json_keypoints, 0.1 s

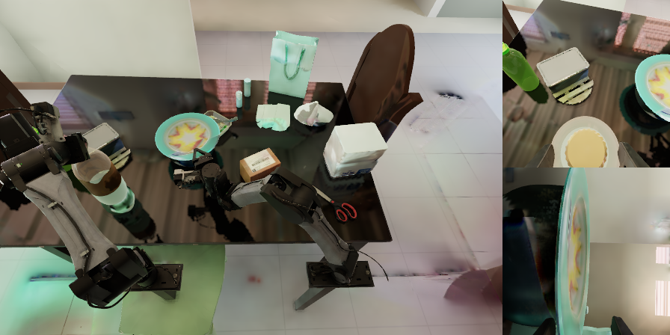R 397 172 125, 88 46 -10, 9 3 100, 45. L 257 452 357, 78 20 -59, 26 -97 1, 53. Camera -193 4 897, 57 -3 -82, -2 -100 2
{"right": {"points": [290.5, 117.7, 137.2, 393.6, 171.3, 93.2, 399.7, 173.5, 157.6]}, "left": {"points": [163.6, 427.6, 428.6, 266.3, 417.0, 357.6, 247.5, 487.1, 357.0]}}

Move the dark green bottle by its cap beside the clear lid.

{"right": {"points": [297.4, 119.7, 128.4, 399.2, 171.3, 79.7, 407.0, 176.2, 142.9]}, "left": {"points": [170.0, 428.7, 426.7, 273.4, 420.7, 356.2, 252.9, 490.1, 355.5]}}
